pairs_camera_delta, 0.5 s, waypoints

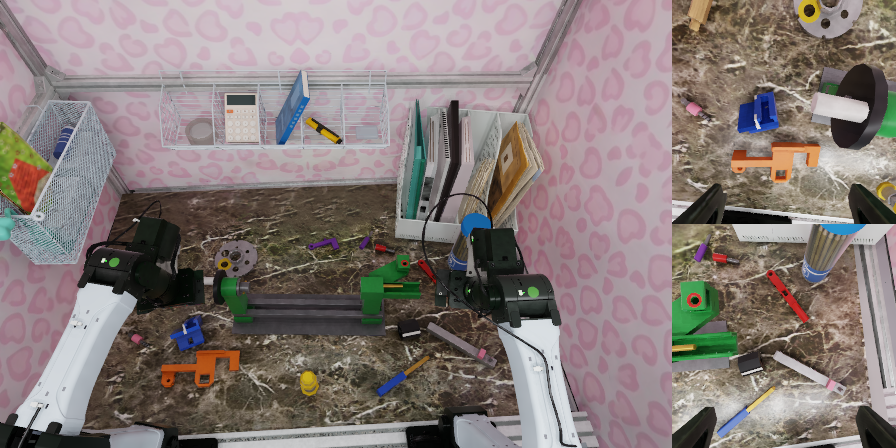R 255 130 780, 4 13 99, 99 9 -5, 93. L -320 150 813, -3 34 94, 98 -15 8, 80. Camera 979, 0 -57 -82

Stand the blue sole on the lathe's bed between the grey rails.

R: position x=+13 y=+12 z=+0 rotation rx=+5.8 ry=-0.9 rz=-2.9 | L: position x=-64 y=+36 z=+46 rotation rx=-15.2 ry=-6.6 rz=-3.7 grip=-11
